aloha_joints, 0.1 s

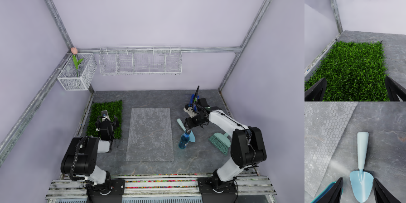R joints 10 95 65 -42 -16 -11, 343 -194 92, 23 33 -91, 43 -88 -21, 53. L joints -2 90 20 51 -19 -2, 384 351 109, 90 31 -29, 30 -95 -7, 93. Camera -120 53 894, 64 -1 -77, -2 -100 0
[-0.028, 1.573, 0.358, 0.897, -0.340, -0.034, 1.00, 0.181, 1.662, 1.137, -0.741, -0.287, -0.189, 0.57]

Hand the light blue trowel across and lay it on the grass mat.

[-0.028, 1.573, 0.358, 0.897, -0.340, -0.034, 1.00, 0.184, 1.675, 1.105, -0.691, -0.284, -0.183, 0.56]
